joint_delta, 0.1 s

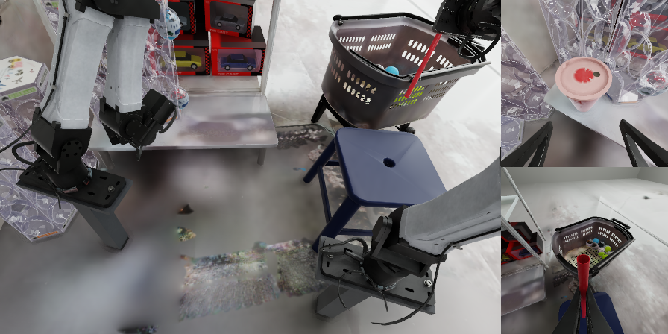R joints -6 77 69 -20 -7 -4, 426 -335 479, 89 3 -46, 3 -100 0, 9. L joints -22 125 14 50 -54 -57, 258 356 122, 56 65 -51, 76 -65 0, 94. Camera -229 -88 690, 61 10 -78, 27 -96 9

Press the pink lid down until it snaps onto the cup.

R500500500500500500491 L505524503534471510501
